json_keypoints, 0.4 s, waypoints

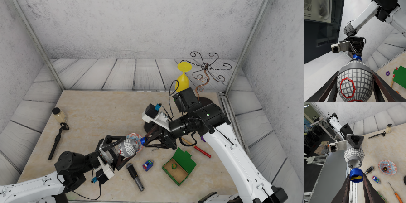R 156 -57 368, -16 87 -47, 95 1 -31, 28. L 145 12 347, 21 -90 38, -38 -44 -82, 64. Camera -131 -80 895, 66 2 -75, 2 -100 -1
{"right": {"points": [175.4, -161.2, 425.0, 132.9, -57.6, 375.6, 178.5, -57.1, 360.8]}, "left": {"points": [119.9, 120.0, 300.8, 128.9, -6.3, 312.4, 160.9, 30.3, 381.2]}}

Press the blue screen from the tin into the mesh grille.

{"right": {"points": [179.9, -154.4, 427.6, 136.2, -49.5, 384.1, 174.8, -47.1, 370.3]}, "left": {"points": [119.9, 120.0, 300.8, 131.0, -4.1, 316.6, 159.0, 28.0, 376.7]}}
